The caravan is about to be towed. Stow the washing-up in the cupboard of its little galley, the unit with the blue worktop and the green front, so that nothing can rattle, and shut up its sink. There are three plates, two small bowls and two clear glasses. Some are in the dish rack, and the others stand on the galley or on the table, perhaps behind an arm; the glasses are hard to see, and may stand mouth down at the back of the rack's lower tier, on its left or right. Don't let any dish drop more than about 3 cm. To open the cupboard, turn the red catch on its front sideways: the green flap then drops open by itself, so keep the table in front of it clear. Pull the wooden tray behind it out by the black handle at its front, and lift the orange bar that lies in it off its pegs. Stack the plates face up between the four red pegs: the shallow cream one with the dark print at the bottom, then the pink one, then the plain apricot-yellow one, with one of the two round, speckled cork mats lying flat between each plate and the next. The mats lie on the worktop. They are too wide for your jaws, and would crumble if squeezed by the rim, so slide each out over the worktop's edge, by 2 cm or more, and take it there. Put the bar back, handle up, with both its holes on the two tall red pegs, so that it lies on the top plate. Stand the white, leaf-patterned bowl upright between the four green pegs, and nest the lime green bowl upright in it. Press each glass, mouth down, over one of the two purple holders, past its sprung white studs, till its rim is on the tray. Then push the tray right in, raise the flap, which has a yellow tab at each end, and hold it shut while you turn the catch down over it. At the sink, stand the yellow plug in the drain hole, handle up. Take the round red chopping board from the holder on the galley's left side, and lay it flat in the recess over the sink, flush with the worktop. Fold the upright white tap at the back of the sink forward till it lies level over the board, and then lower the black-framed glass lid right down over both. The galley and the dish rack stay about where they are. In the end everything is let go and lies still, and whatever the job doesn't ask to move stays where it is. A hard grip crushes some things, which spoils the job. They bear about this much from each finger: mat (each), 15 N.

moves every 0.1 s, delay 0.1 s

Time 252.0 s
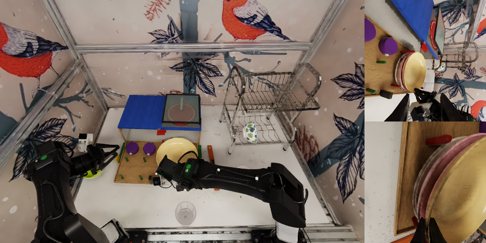C550 R498680320492589545485454588004 L436640328564540565541410515039

R499501498
hold
hold
hold
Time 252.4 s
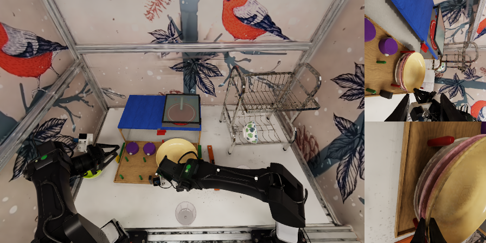C550 R498680320492589544485455588004 L436640328564540565541410515039

hold
R500499500499499500514
R500499500500500500514
R500499500500500500512
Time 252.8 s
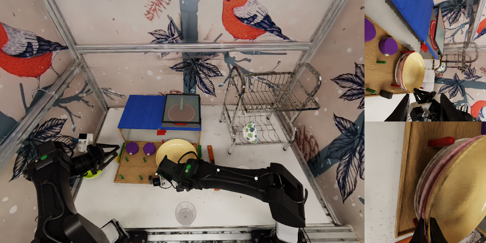C550 R497680320491589544484455588011 L436640328564540565541410515039

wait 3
R503490494
R504480489
R505470488
R502459488
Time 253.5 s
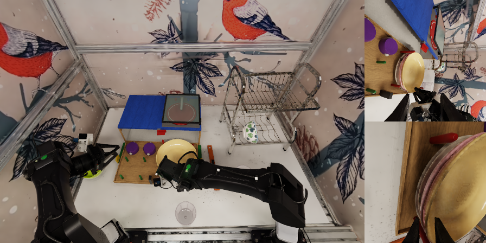C550 R499680319494590543483456588017 L436640328564540565541410515039

R501450489501501503500
R503447491501502504500
R513456499500509505514
R523465506499516507514
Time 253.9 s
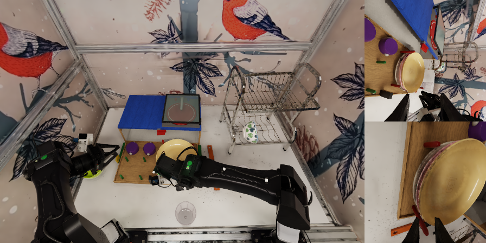C550 R498669317492590543484456588020 L436640328564540565541410515039

R530477513498522509508
R533484519498525512500
R533488520498527513500
R532492518498526513500
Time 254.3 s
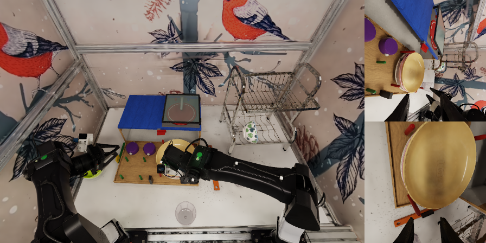C550 R506663321495590543504457590031 L436640328564540565541410515039

R526491517498526515500
R526491517498526516500
R525489517499526516500
R525489517499526516500
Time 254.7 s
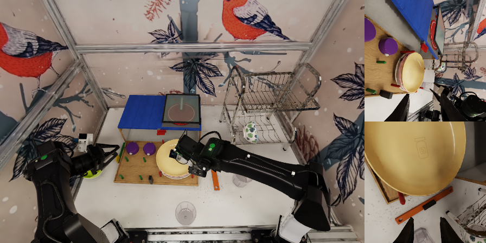C550 R516663327497591542531461587031 L436640328564540565541410515039

R523489516499526516500
R523490516499526516500
R521492516499526516500
R519494516499526516500
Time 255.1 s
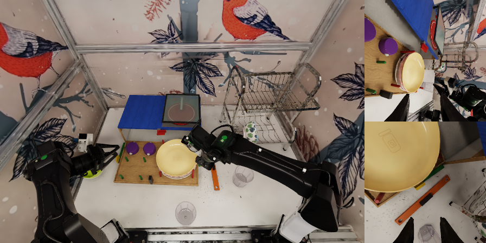C550 R525662333497591541556467576031 L436640328564540565541410515039

R516498515499526516500
R513502514499527516500
R510510512500527516500
R508515512500527516500
